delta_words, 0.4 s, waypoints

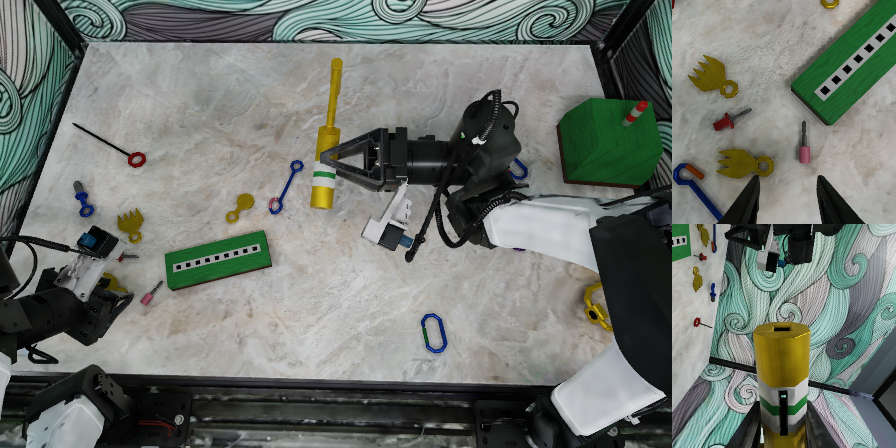R -13 467 306, -100 -4 1, 4 -93 -35, 28. L -345 626 183, 20 85 49, 87 7 -48, 41. Camera 698, -2 91 42, 100 2 0

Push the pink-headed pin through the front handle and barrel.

R tipleft 1 close 28 L right 7 down 8 near 10 tipnear 3 tipright 2 open 1
